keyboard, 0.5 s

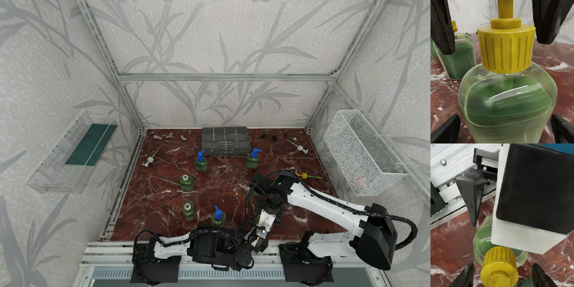R 198 771 227, -7 99 -13, -89 -1 46, 54. L 189 852 215, 65 10 75, 76 0 -66, 87. Camera 886, -1 77 64, 100 1 0

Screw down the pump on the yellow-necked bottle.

R> a1
